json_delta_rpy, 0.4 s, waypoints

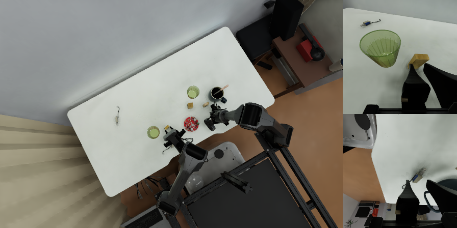R 235 -186 33, 4 -39 -92, 99 13 -2, 44. L 304 133 40, 82 6 -57, 14 -99 9, 28. Camera 225 162 1258, 13 -7 -99, -50 -87 0

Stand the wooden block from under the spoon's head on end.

{"right": {"position": {"x": 6.1, "y": 2.8, "z": -17.9}, "rotation": {"roll": 2.0, "pitch": -1.2, "yaw": -1.4}, "grip": 0.00}, "left": {"position": {"x": -2.2, "y": 5.4, "z": -4.3}, "rotation": {"roll": -1.5, "pitch": 0.4, "yaw": 0.4}, "grip": 0.55}}
